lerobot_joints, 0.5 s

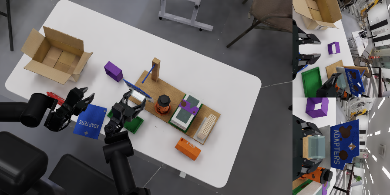R joints -16 -20 54 -84 -29 -5 -52, 517 -87 119, 98 -8 -20, -7 -100 7, 68. L joints -19 44 -55 -127 63 35 67, 411 102 166, 82 -4 -57, -17 -97 -18, 30. Camera 188 -314 1340, 27 15 -95, 49 -87 0
{"right_j1.pos": -15.9, "right_j2.pos": -20.3, "right_j3.pos": 54.3, "right_j4.pos": -84.2, "right_j5.pos": -29.2, "right_j6.pos": -4.9, "right_j7.pos": -51.8, "right_grip.pos": 64, "left_j1.pos": -19.1, "left_j2.pos": 43.7, "left_j3.pos": -54.7, "left_j4.pos": -127.3, "left_j5.pos": 63.4, "left_j6.pos": 34.7, "left_j7.pos": 66.7, "left_grip.pos": 29}

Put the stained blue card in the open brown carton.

{"right_j1.pos": -17.8, "right_j2.pos": -22.8, "right_j3.pos": 62.2, "right_j4.pos": -91.2, "right_j5.pos": -12.4, "right_j6.pos": 3.6, "right_j7.pos": -65.9, "right_grip.pos": 26, "left_j1.pos": -23.9, "left_j2.pos": 54.8, "left_j3.pos": -60.6, "left_j4.pos": -136.8, "left_j5.pos": 48.8, "left_j6.pos": 36.7, "left_j7.pos": 54.2, "left_grip.pos": 28}
